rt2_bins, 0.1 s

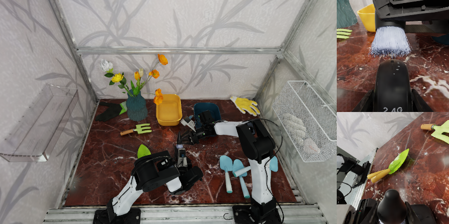R 341 13 99, -23 93 -27, 78 1 -63, 35. L 287 14 22, 95 4 -31, 4 -100 0, 51. Camera -155 98 900, 66 -3 -75, -2 -100 1

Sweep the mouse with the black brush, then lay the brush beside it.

0 123 127 120 120 132 126 255 128 128 128 128 128 128 226
